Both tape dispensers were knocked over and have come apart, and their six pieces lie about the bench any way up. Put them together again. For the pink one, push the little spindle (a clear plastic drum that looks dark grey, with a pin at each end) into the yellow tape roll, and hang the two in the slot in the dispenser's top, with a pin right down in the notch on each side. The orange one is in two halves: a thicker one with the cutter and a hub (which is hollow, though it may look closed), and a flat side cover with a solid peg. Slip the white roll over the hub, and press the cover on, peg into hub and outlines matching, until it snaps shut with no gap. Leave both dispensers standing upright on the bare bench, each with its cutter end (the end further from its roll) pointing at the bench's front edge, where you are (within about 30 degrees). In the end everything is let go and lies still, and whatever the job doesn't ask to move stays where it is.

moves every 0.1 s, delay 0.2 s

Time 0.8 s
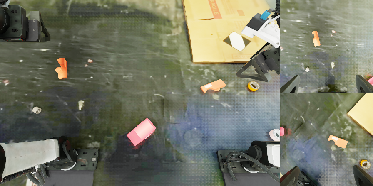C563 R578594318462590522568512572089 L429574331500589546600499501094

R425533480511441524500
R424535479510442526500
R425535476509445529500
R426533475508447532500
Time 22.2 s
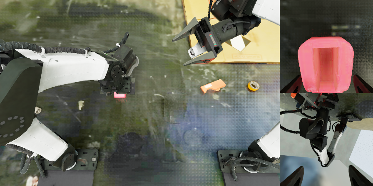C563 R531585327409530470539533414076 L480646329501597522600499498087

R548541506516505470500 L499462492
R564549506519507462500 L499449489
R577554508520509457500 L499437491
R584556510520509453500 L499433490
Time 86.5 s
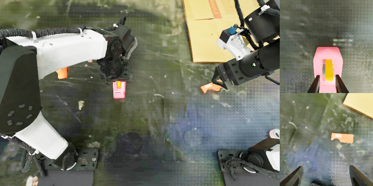C563 R569601316488595530591499540078 L479636335499599515600500501025

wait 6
L499490500
L499481500
L485474507502499499500
L469471512504497498500
L447477521508497497500
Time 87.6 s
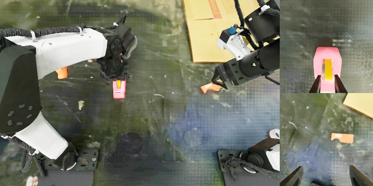C563 R569601316488595530591499540078 L480635336500599516600500502023

L435484529512498497500
L429494529513499499500
L430501528514500501500
L431501530515501502540
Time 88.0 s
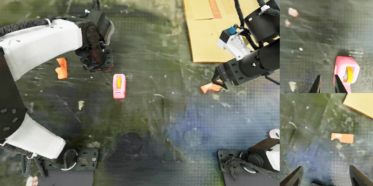C563 R569601316488595530591499540078 L462628344500597524599497513023

L432498533516501503540
L431495534516501505524
L431497533515501506505
L438503528512502507500
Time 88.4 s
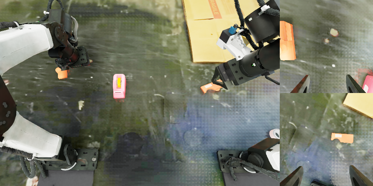C563 R569601316488595530591499540078 L436629351496594534597496522063

L444507525509502506500
L461506521506504505500
L471502519506504504500
L485497518506505503500
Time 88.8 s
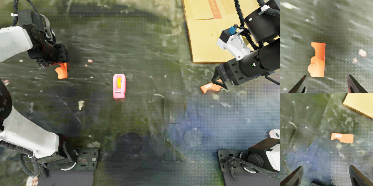C563 R569601316488595530591499540078 L415631357489590541596499528066

L493495516505505503500
L497496513504504502500
L498497512504504502500
L498498511503504501500
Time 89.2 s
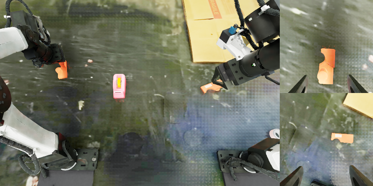C563 R569601316488595530591499540078 L410631358488589543596500528066

L498498510503504501500
L498498508503503501500
L499498505
L499498503
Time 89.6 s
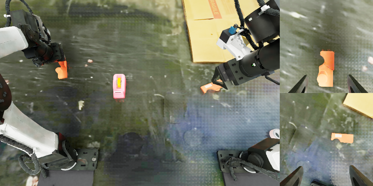C563 R569601316488595530591499540078 L410631360488589545597500525066

hold
hold
hold
hold
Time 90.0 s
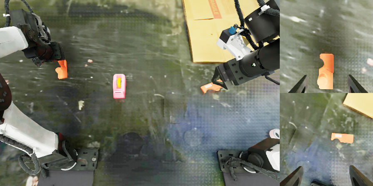C563 R569601316488595530591499540078 L410631361488588547597501524066

L498506506501499500500
L496512513503499501500
L495519516
L495521515
L497514511
L498512509
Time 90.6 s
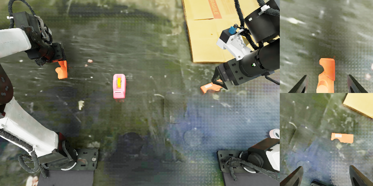C563 R569601316488595530591499540078 L409635364488587548597501524066

L498510507
L498512507
L499511505
L499510503499499500500
